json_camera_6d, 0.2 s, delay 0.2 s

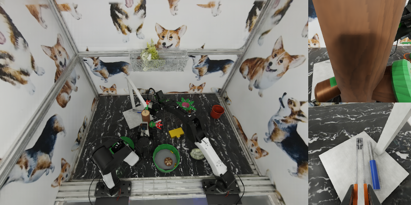R -70 67 1013, -78 31 55, 14 -76 63, 20. L -49 156 875, 5 -70 71, 100 3 -4, 50. Camera 893, -1 -66 -75
{"right": {"position": [-0.070, 0.067, 1.013], "rotation": [-0.614, -0.568, -0.548, 0.141, -0.762, 0.632], "gripper": 0.020}, "left": {"position": [-0.049, 0.156, 0.875], "rotation": [-0.011, -0.714, -0.700, 0.999, 0.028, -0.043], "gripper": 0.050}}

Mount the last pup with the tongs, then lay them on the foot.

{"right": {"position": [-0.094, 0.085, 1.018], "rotation": [-0.580, -0.531, -0.618, 0.049, -0.780, 0.624], "gripper": 0.017}, "left": {"position": [-0.049, 0.156, 0.874], "rotation": [-0.010, -0.714, -0.700, 0.999, 0.029, -0.044], "gripper": 0.039}}
